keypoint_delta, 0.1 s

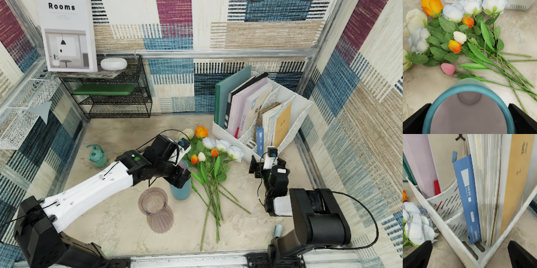R 271 770 495, 2 23 97, 100 -2 -2, 92. L -81 699 396, 36 83 43, 76 0 -65, 92. Camera 886, 0 78 63, 100 0 0

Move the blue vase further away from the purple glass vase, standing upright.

L499507501499501497500501499
